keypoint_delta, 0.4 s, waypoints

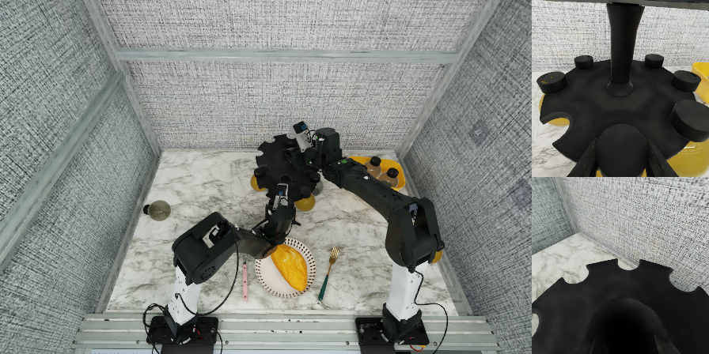R 86 637 645, -60 39 70, 76 1 65, 38. L 67 768 529, 18 23 96, 98 -5 -17, 40. Camera 888, 0 77 63, 100 0 0

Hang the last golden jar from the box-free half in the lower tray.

R500500500505500504495500496 L499499500538497494461502507
